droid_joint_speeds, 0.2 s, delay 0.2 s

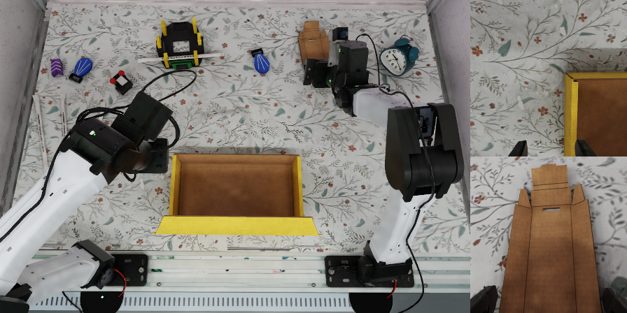R joints 6 122 69 12 -5 7, 534 -229 29, 75 17 -64, 11 -99 -13, 90. L joints -33 75 65 -67 -8 -31, 226 183 157, 28 -1 -96, -2 -100 1, 36. Camera -6 11 867, 31 -1 -95, 1 -100 1

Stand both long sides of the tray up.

[0.00, 0.06, -0.01, 0.06, 0.00, 0.00, 0.00, 0.00, 0.00, 0.00, 0.00, 0.00, 0.00, 0.61]
